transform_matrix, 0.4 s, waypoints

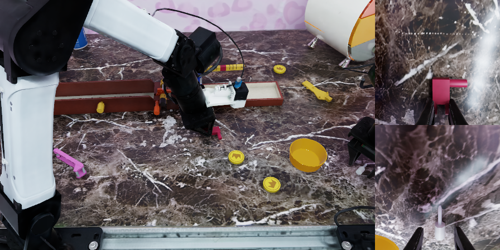R 160 -300 21, 5 4 -100, -76 -65 -7, 34. L 276 12 16, 6 -32 -95, -98 -18 0, 18. Camera -219 45 540, 70 1 -72, 0 -100 -2
right matrix: 0.648 -0.760 0.051 0.160 -0.762 -0.646 0.042 -0.300 0.001 -0.067 -0.998 0.021; gripper: 0.034
left matrix: 0.169 -0.984 0.061 0.276 -0.931 -0.179 -0.319 0.012 0.324 -0.003 -0.946 0.016; gripper: 0.018

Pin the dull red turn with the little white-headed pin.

right matrix: 0.652 -0.757 0.042 0.155 -0.758 -0.650 0.053 -0.298 -0.013 -0.066 -0.998 0.016; gripper: 0.035
left gripper: 0.012
